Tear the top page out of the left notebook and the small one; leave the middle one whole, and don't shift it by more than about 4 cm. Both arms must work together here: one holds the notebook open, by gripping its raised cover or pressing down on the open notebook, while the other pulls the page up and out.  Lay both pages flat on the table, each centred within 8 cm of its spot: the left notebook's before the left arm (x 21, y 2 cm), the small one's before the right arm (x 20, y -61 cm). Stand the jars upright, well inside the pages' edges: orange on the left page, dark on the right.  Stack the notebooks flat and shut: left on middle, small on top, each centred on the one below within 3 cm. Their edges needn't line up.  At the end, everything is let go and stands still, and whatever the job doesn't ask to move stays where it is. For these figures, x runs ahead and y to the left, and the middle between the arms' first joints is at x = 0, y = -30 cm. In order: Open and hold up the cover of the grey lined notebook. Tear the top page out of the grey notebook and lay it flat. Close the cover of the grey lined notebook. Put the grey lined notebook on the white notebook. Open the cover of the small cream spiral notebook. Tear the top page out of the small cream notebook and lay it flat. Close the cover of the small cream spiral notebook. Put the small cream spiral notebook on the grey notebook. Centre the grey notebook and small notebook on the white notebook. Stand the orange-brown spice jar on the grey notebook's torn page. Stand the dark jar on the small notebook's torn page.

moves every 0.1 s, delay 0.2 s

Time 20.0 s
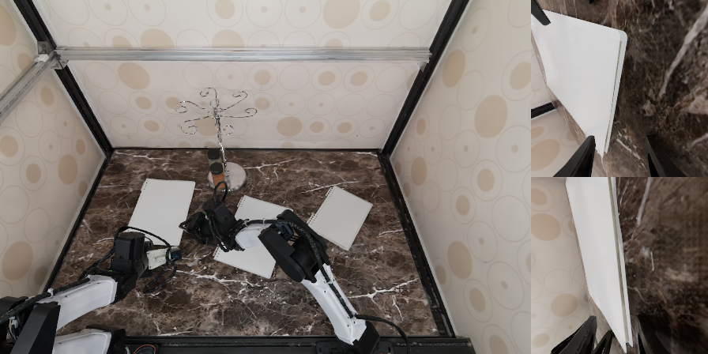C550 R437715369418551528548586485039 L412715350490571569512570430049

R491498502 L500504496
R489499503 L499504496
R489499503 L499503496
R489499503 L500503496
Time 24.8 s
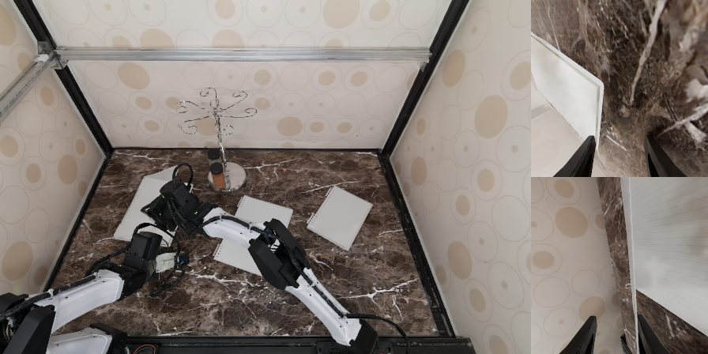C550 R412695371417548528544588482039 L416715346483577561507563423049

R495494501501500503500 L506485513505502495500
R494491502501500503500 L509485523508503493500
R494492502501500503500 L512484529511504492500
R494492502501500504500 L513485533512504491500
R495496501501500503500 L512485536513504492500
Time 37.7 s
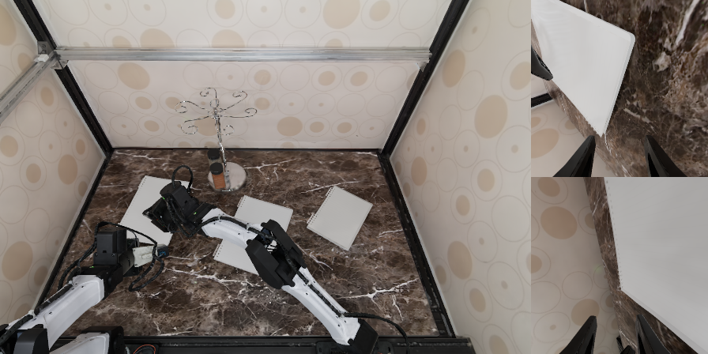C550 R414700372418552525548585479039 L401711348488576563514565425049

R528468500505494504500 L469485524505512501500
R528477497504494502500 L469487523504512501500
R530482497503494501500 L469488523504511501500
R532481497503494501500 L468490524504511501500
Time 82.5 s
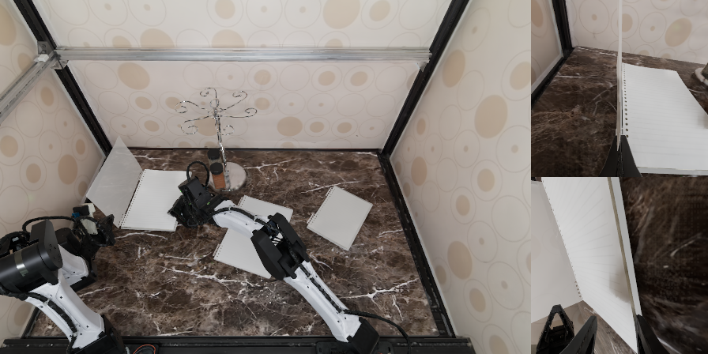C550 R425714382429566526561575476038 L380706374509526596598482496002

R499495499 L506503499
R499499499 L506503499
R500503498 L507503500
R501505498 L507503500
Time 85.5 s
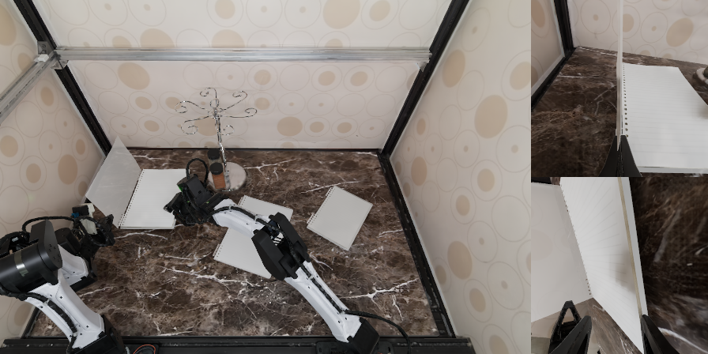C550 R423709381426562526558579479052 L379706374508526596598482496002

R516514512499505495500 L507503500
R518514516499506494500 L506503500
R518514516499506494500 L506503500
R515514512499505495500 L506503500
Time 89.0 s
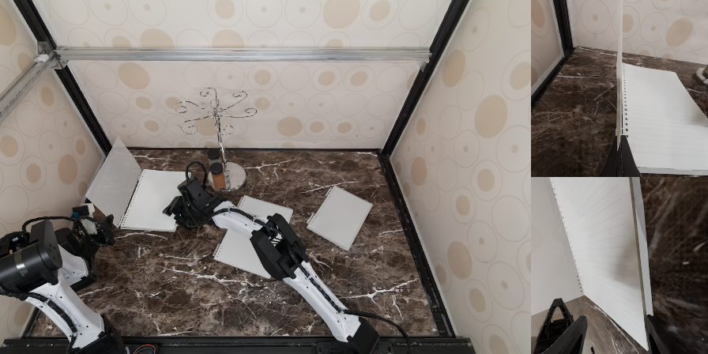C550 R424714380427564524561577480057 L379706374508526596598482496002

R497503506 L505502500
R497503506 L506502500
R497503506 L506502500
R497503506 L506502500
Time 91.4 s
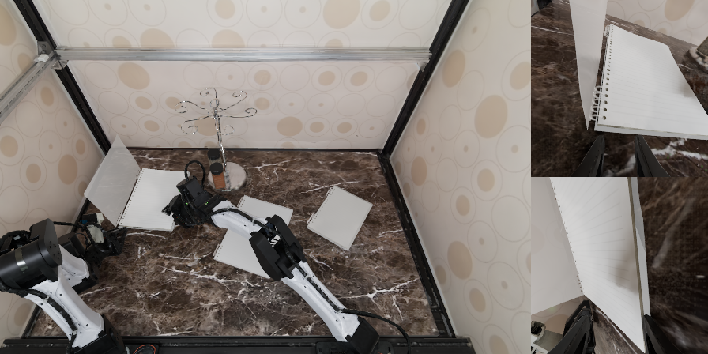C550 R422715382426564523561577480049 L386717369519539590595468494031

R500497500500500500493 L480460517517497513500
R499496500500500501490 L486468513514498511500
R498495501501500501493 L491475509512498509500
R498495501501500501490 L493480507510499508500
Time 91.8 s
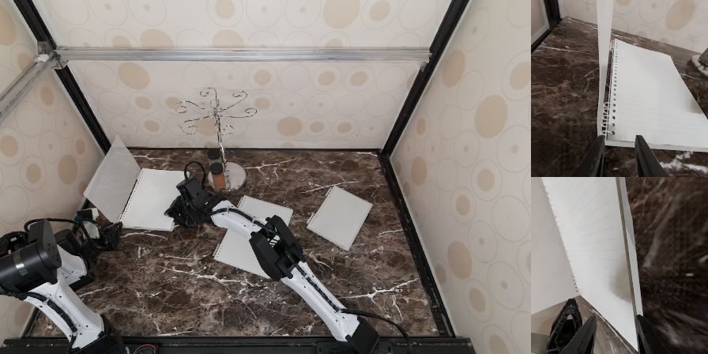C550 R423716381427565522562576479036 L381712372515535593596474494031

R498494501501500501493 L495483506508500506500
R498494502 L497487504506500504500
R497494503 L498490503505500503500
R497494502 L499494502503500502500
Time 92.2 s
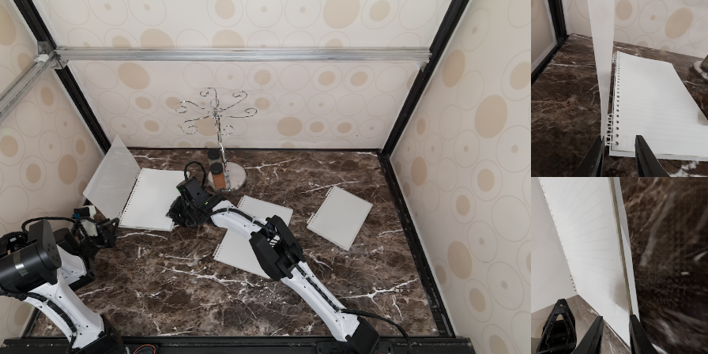C550 R423716381428566522562575479026 L380709373512530595598479494031

R498496502 L500497501
hold
hold
L501502500
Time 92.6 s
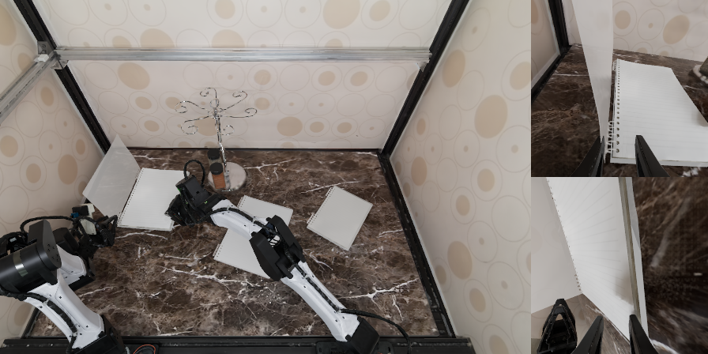C550 R422714382427565522561576479026 L379707374512527596598481493031

L501502500
hold
L501502499
L501502499
L501502500
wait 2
R500499500500501500506 L499502501
R501499499500501500506 L498502502
R501498499500501501510 L496502503
R501497498500501501507 L495502504
R502497497500501500510 L495504504
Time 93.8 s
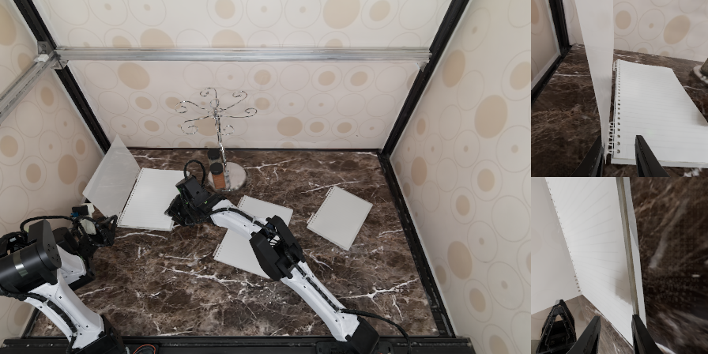C550 R422715382427564523561576479035 L379706375511527596598482493031

R502493497500501500507 L495506503
R502491496500501500510 L495507502498499498500
R503492495500501499507 L494509502498499498500
R504493494499501498510 L496511501498499498500
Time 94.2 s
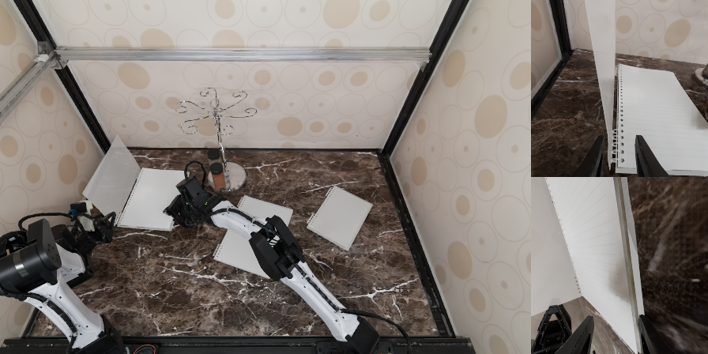C550 R422715383426563524560577479047 L377705376511525596598483493031

R505493494499501498507 L496511500497499498500
R506495493499501497500 L497510499497499498468
R506496493498501497500 L497508499498499498468
R506496493498501497500 L497508499498499498488
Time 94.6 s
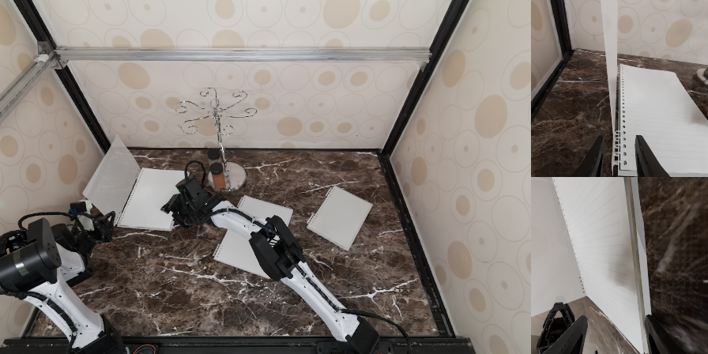C550 R421714383425562525558579479057 L377706377511526596598482493012

R506496493498501497500 L499507499
R505496493499500497500 L499507499
R502496495 L499507499
R500496496 L499507499
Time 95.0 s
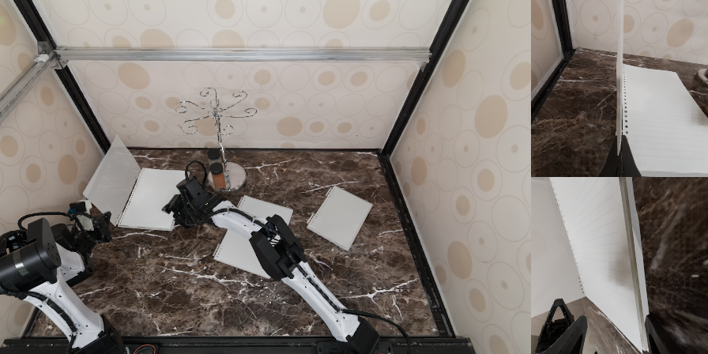C550 R423714382427564525560577478057 L377706377511526596598482494002

R498496497 L500507498
R497498499 L501506498
R495499500 L501506498
R494501501 L501506498
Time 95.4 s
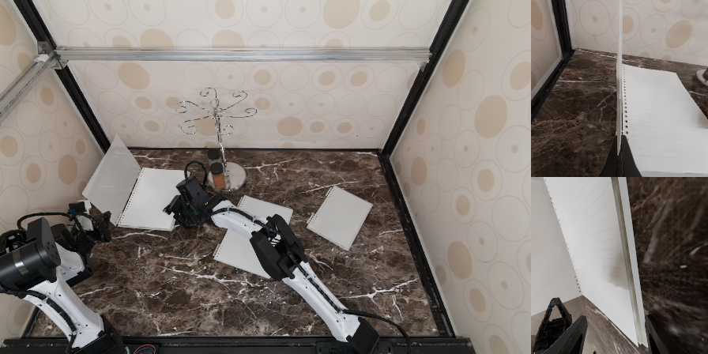C550 R423714381428565525561576477057 L376706377512525596598481493002

R493503501 L501506498
R492503502 L501506498
R491504505 L501506498
R492507506 L501506498
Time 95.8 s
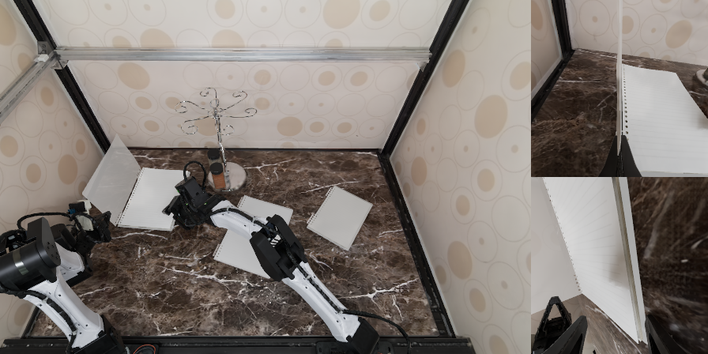C550 R423713380429566524562575477057 L376706377512525596598481493002

R492511506 L501506498
R493517505 L500505498
R493521504 L500505498
R495520504 L500504498
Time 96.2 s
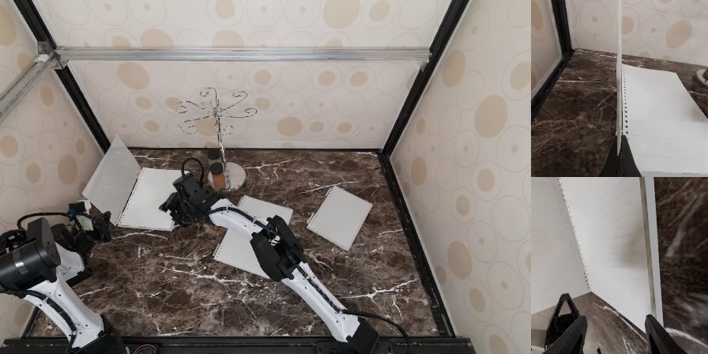C550 R421710381427564525560577478057 L376706377512525596598481493002

R496519503 L500504498
R497516504 L500504499
R496515504 L500504499
R496514504 L500504499
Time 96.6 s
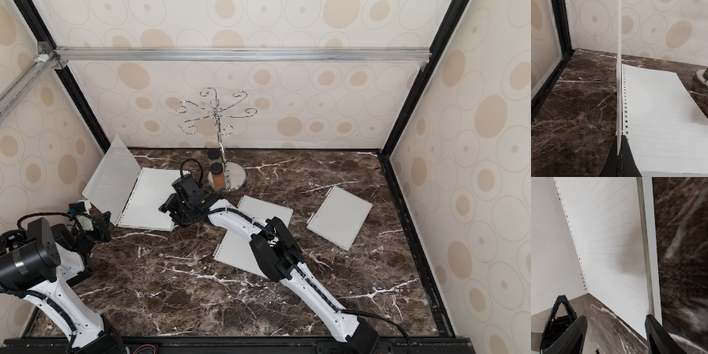C550 R421711381428565524561576478057 L376706377512525596598481493002

R497514504 L500504499
R498508503 L500504499
R499509502 L500504499
R501509500 L500504499
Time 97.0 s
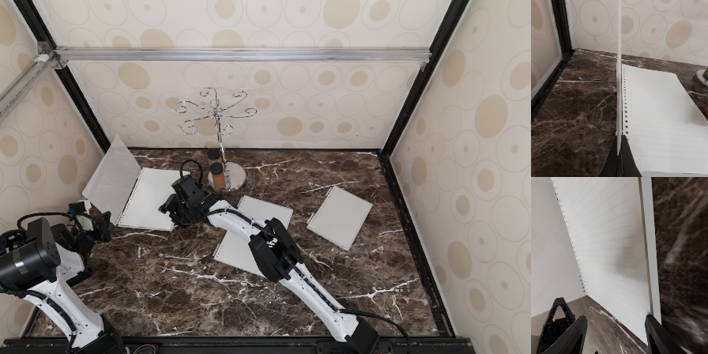C550 R419713382427564525560577479057 L376706377512525596598481493002

R502508500 L500504499
R503508499 L500504499
R503508499 L500504499
R503508498 L500504499
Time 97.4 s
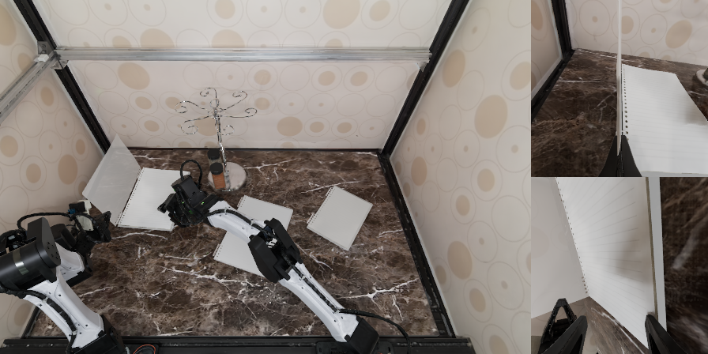C550 R419713382426563526559578479057 L376706377512525596598481493002

R503508498 L500504499
R503508498 L500504499
R503508499 L500504498
R507508495 L504504495
R511507492 L508503491
R515507489498499497500 L512503488499498500498
R519506486496499496500 L516503485
R521506485495498495500 L517503484
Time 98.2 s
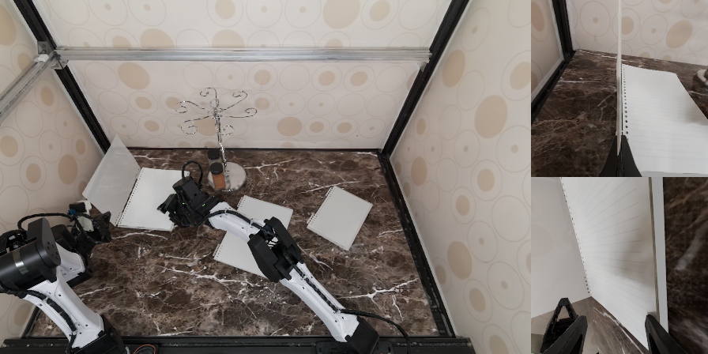C550 R419712382424559527556581482057 L377706376509524597598483495002

R522507483495498494500 L519502485498500497498
R522506483495498494500 L521503485498501496498
R520500484497498495500 L524503485497502496498
R521500484497498495500 L525503485497503495498
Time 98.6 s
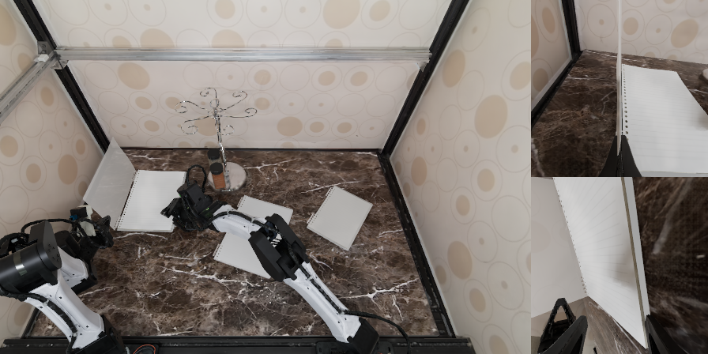C550 R423714379424560526557580482057 L378705372503524597599486501002

R521500484497498496500 L527503485497504494498
R521499485497498496500 L527502486498504494498
R521499485497497496500 L528502486498504494498
R518494489497498496500 L524502490498505493498
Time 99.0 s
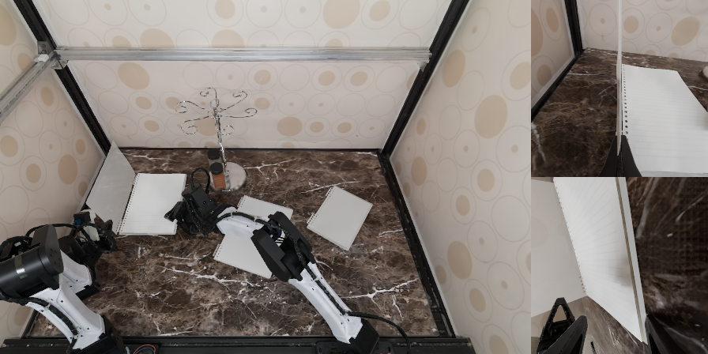C550 R427714375424560525558580483057 L381705368500525597599488504002

R515489492497499496500 L520502493498505493498
R514485493497499496500 L517502496499506493498
R515482494497500496500 L517502497499506493498
R519482493497500497500 L517502497499506493498
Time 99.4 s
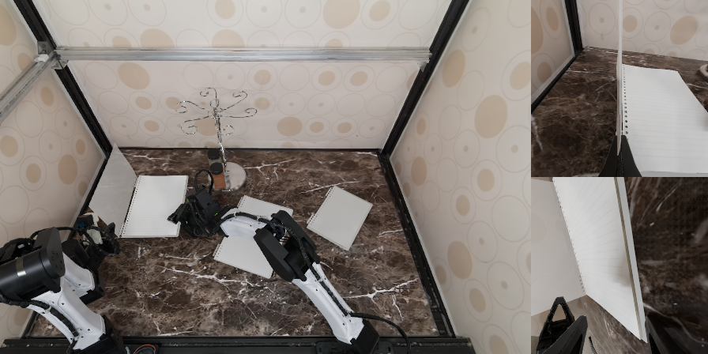C550 R429714373424561523559579483057 L383705366498525597599488505002

R520482494 L517502497499506494498
R517481495 L516502498499506494498
R515482497 L514502498498506495498
R514484497 L513502499498506495498
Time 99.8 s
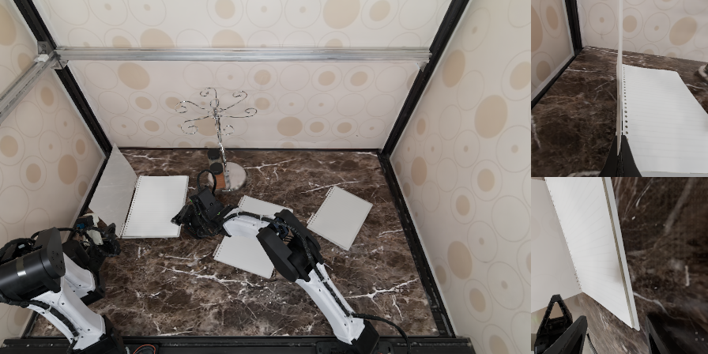C550 R433714371426564521561577481057 L384705366499525597599486505002

R514485497 L513502499498506496498
R511487499 L512501499499506496498
R508490500 L510501499499505497498
R506492500 L508501499500504498498
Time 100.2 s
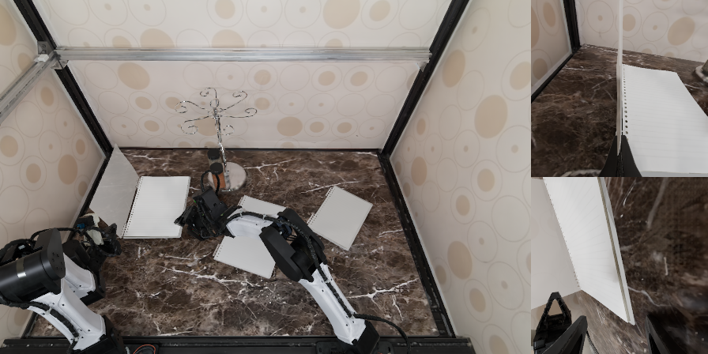C550 R436714370426564521561577480057 L386706366501526597599484503002

R506492500 L505501500
R506492500 L502501500
R506492500
R506492500
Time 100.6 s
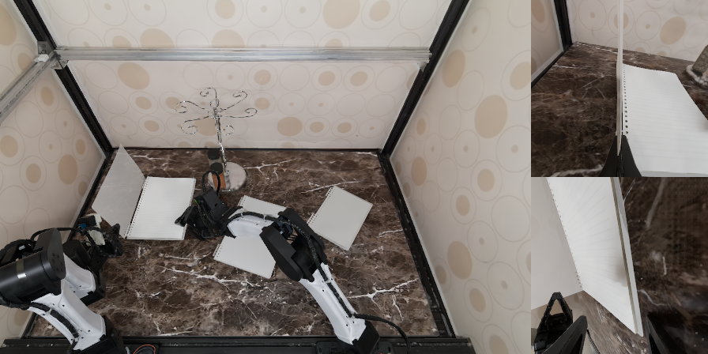C550 R436714370425563520560577481057 L388706365506526596598481499002

R506492500 L498501500
R505492501 L498501500
R503492502 L498500500
R501492502 L498501500
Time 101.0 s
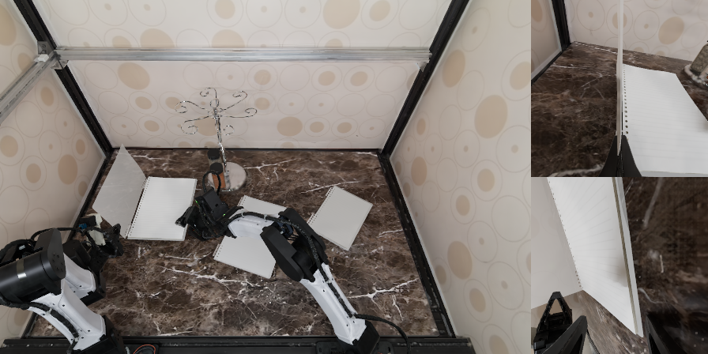C550 R437714370426564520561577480057 L388706365506526596598481499002

R499492502 L498501500
R498492503 L498500500
R498492503 L498500501
R497492503 L498501501
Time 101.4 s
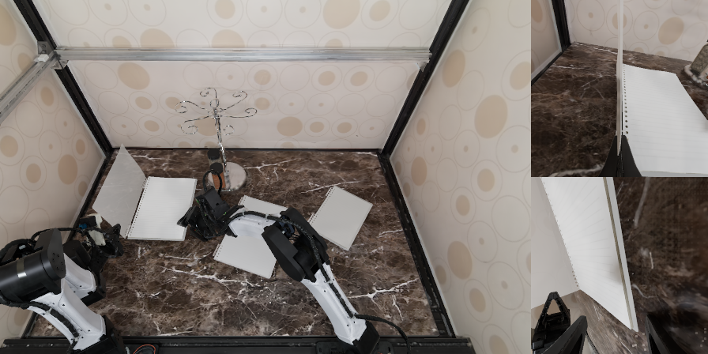C550 R438714370427566520562575479057 L388706365506526596598481499002

R497492503502500502500 L498501501
R497493503 L498501500
R497493503 L498501500
R497493503 L498501501
R497493503 L498501500
R495495505 L498500501
R492497508 L498501500
R490498509 L498501501
R488501509 L498501500
R491510504 L498500500
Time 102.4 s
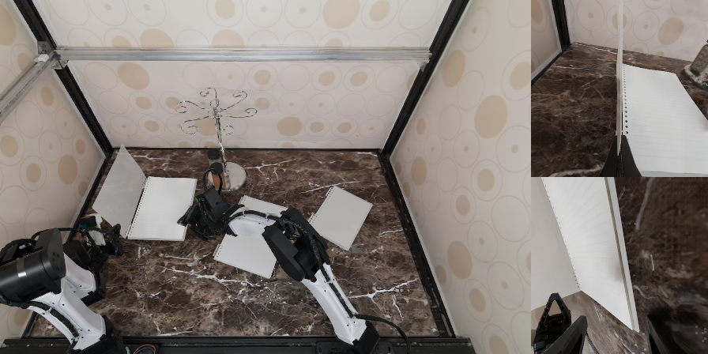C550 R437711372427565521561576480057 L388706365506526596598481499002

R491519501 L498501500
R491525500498498498500 L498501500
R492523499498498498500 L498500501
R491520498 L498500500
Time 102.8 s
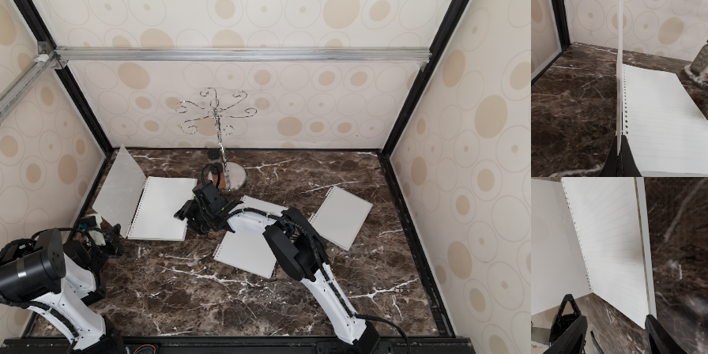C550 R435709374426563523560578481057 L388706365506526596598481499002

R491517498 L498501500
R489516499 L498501500
R489517499 L498501500
R491519497 L498500500
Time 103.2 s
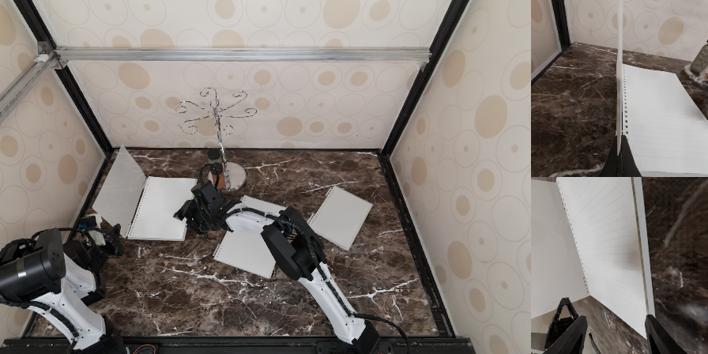C550 R434710375426563523560577481057 L388706365506526596598481499002

R494519497 L498500501
R495519496 L498500500
R494518496 L498501500
R494518496 L498501500
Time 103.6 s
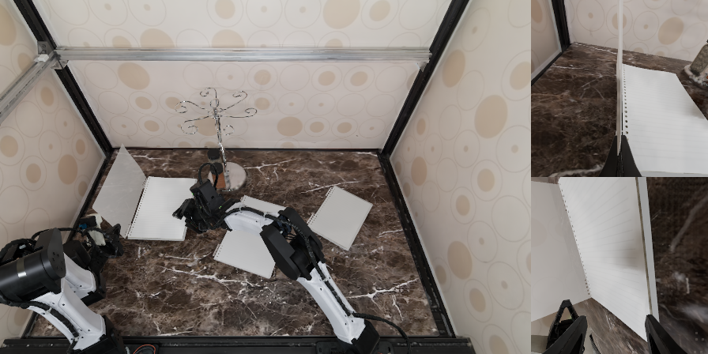C550 R434710375426564523561577481057 L388706365506526596598481499002

R495516496 L498500500
R495509496 L498500500
R496503496 L498500500
R496503496 L498501500
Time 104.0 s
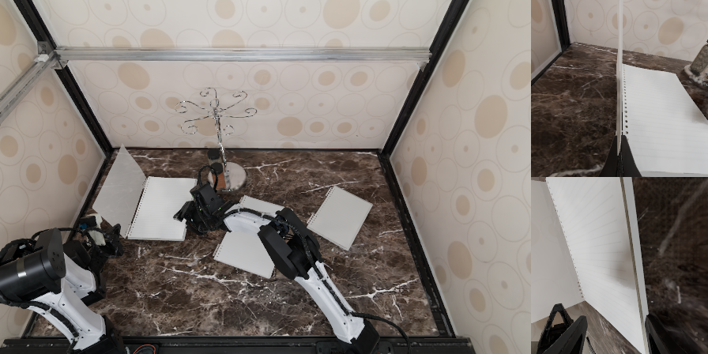C550 R433714375427565522562576480057 L388706365506526596598481499002

R497503497 L498501500
R498503497
R499503498 L498500500
R500503498
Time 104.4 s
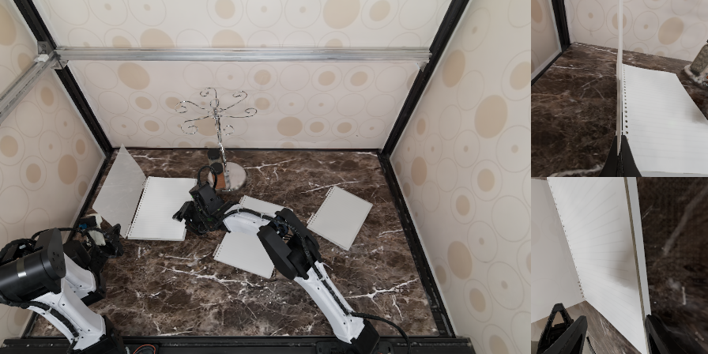C550 R432714375426564522561577481057 L388706365506526596598481499002

R500503498
R500503498
R500503498
R500502499
R501503499
R500502499
R500503499
R500502499
R500502499
R500502499 L498500500499499500526
R499502499 L498500500499499500526
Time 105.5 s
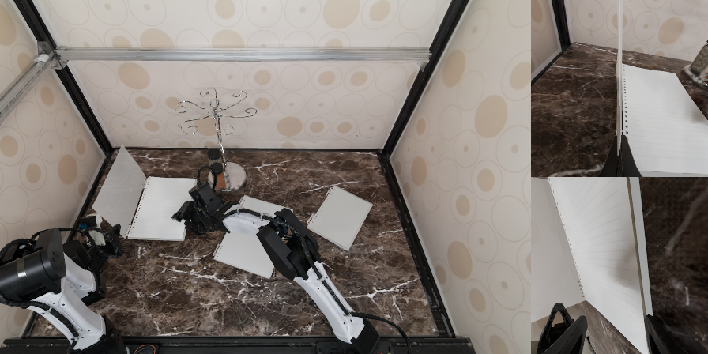C550 R432714375426564522561577481057 L388706365506526596598481499002

R499502499 L497496502501499502518
R500502499 L492479509509499506500
R500502499499500500494 L490472511512499508500
R500502499499500500494 L490472512513499508500
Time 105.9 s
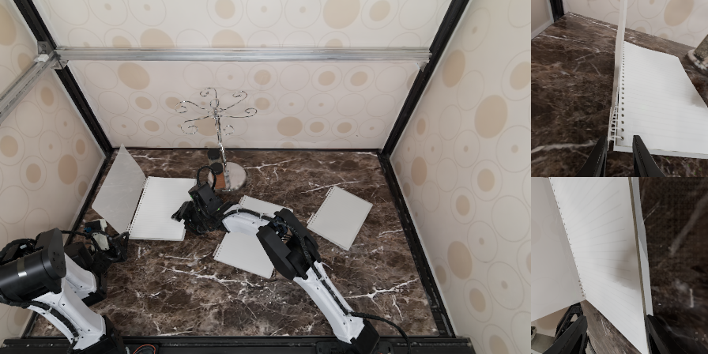C550 R432714375426564522561577481057 L391713362509537592597474501027

R500501499500500500490 L491473511512499508500
R500499500500501500494 L493475510511499507500
R500499500500501500490 L495480507509499505500
R500497501500501500493 L497485505507500504500
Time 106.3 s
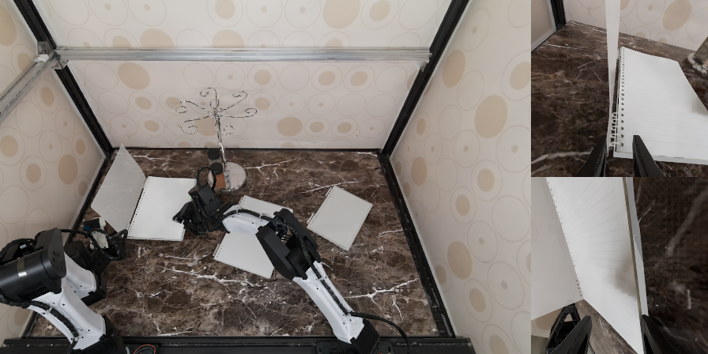C550 R432715375426564521561577481045 L389710364507533594597478500027

R500496501501500500490 L498489503505500502500
R500495502501500501493 L499494502
R499494503501500501490 L500498500
R499493504502501501493
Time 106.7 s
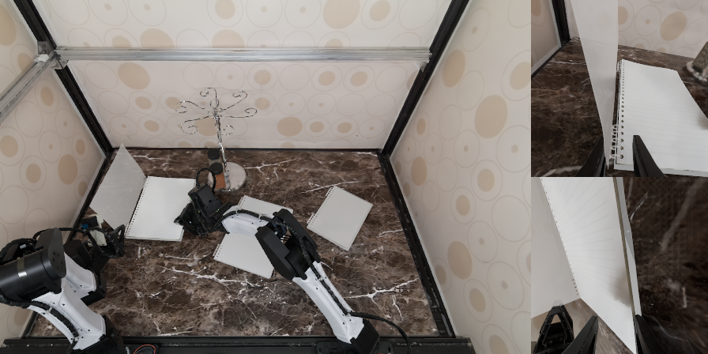C550 R432716374427565520562576480033 L388707365506527596598481500027

R499493504
R498493504 L502501499
R498493503 L502501499
R498493503 L502502499
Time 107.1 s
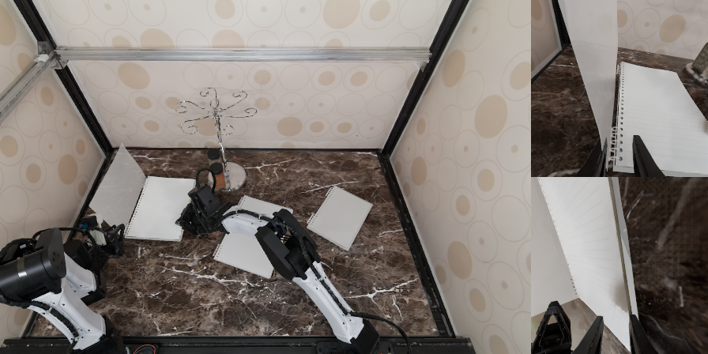C550 R432716374427566520563575480026 L388706366506527596598482499027

R498493503 L501503499
R498493503 L501503499
R498493503 L502503499
R498493503 L501503499
R498493503 L501503499
R498494502 L501503499
R498494502 L501503499
R499495502 L500503499
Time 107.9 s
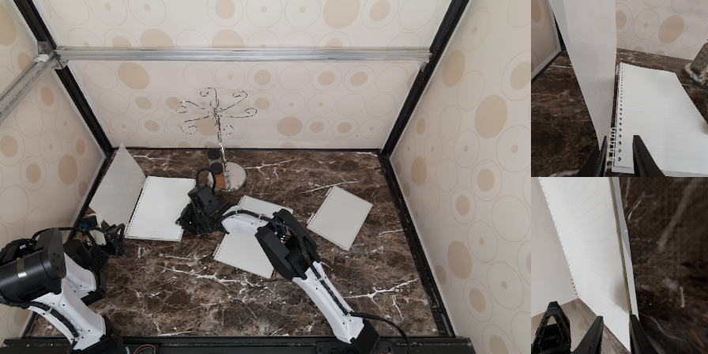C550 R432716374427565521562576480026 L388706366506526596598482499027

R499495501 L500503499
R499496501 L500503499
R499496501 L500502499
R500496501 L500502500
R500497500 L500502500
R500498500
R500498500
R500498500
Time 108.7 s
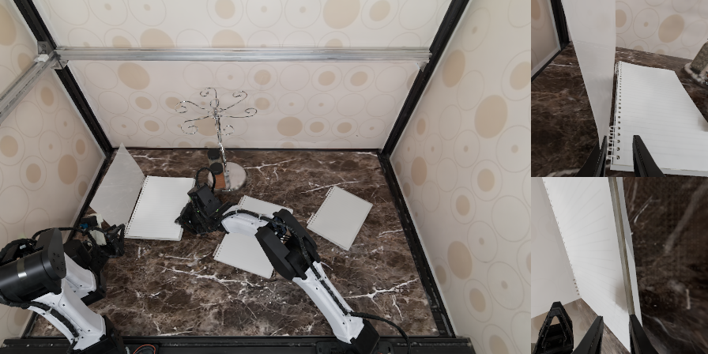C550 R432715375427565522562576480026 L388706365506527596598481499027

R500498500
R500498500
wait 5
R500498500500500500517
R500498500500500500517
